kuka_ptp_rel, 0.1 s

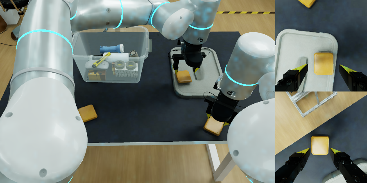R joints -124 75 -41 124 -82 57 -24, 539 -285 48, 0 0 -100, 55 83 0, 54. L joints 115 11 -2 70 81 18 26, 793 -196 66, 0 0 -100, -9 100 0, 81. Camera 53 44 795, 65 -2 -76, -2 -100 1

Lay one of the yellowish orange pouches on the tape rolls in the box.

R: GRIP(53.9)
L: GRIP(82.1)
